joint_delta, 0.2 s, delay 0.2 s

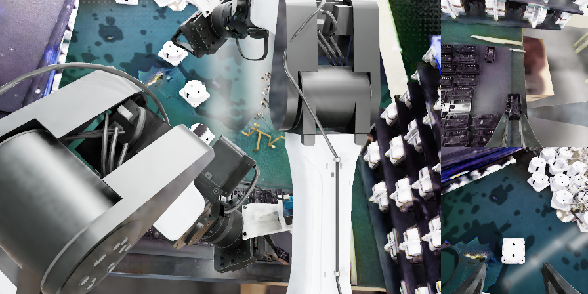R joints 1 146 110 -22 -34 -41, 585 -58 89, 44 56 -70, 78 -62 -1, 64. L joints -45 115 39 18 40 35, 172 -167 58, -18 -74 -65, -98 11 15, 14. Camera -1 8 699, 48 -16 -86, -8 -99 13

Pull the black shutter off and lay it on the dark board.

R500501499499498499501 L418576572613427445486
